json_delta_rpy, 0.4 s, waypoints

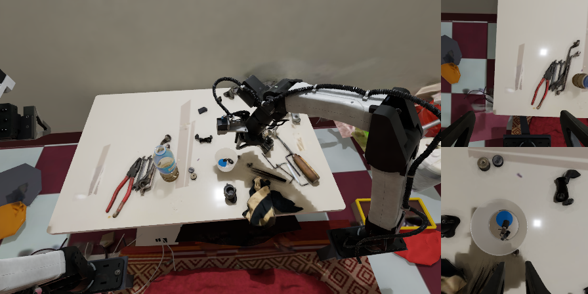R 325 -66 93, 0 43 -90, 100 -2 -1, 21. L 273 445 307, 45 -1 -89, 0 -100 1, 94. Camera -77 43 691, 55 -7 -83, -12 -99 0

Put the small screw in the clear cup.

{"right": {"position": {"x": 5.7, "y": -18.2, "z": -24.5}, "rotation": {"roll": 8.3, "pitch": -1.4, "yaw": 8.3}, "grip": 0.30}, "left": {"position": {"x": -0.1, "y": -0.1, "z": 0.1}}}
